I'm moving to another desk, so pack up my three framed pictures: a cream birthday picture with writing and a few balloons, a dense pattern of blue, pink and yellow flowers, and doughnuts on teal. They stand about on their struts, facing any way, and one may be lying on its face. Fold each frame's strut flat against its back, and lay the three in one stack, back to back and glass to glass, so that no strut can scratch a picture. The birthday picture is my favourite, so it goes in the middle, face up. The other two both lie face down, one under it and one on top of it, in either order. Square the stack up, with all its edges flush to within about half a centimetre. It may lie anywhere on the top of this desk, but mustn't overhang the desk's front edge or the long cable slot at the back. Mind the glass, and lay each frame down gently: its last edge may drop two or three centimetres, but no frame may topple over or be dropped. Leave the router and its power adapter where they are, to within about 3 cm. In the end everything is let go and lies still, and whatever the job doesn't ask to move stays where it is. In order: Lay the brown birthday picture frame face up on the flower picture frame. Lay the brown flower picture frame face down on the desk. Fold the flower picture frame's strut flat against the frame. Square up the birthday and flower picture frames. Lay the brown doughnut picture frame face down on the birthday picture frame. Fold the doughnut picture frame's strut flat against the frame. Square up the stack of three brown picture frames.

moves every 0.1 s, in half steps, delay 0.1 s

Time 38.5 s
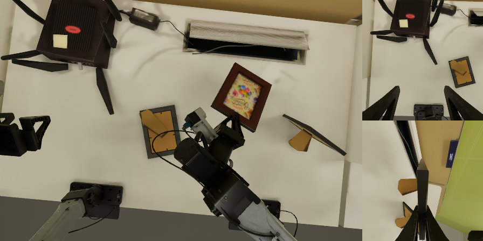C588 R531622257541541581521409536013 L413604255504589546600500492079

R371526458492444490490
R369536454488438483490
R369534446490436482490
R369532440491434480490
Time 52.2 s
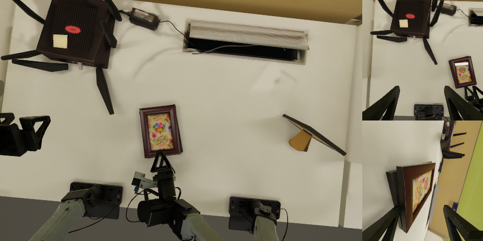C588 R483666221483543588486410541079 L413604255504589546600500492079

R510484467484506509500
R498470488487508519500
R485468494492504526500
R480466496497502524500
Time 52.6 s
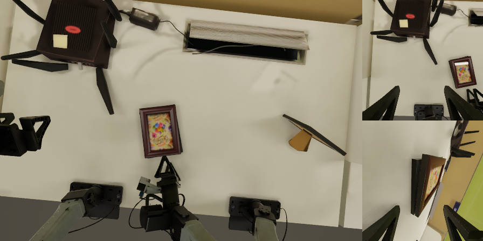C588 R486668217487549586483413547078 L413604255504589546600500492079

R482466497498500520500
R482466497500500519500
R482466497499500517500
R485470499501500515500
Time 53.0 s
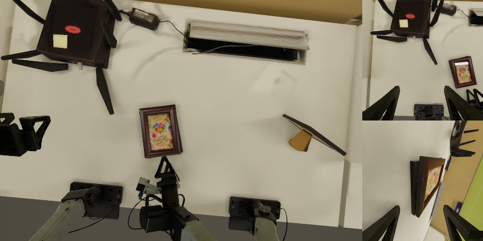C588 R485666217485549586488413548078 L413604255504589546600500492079

R489480499501500510500
R494490500
R497496499
hold
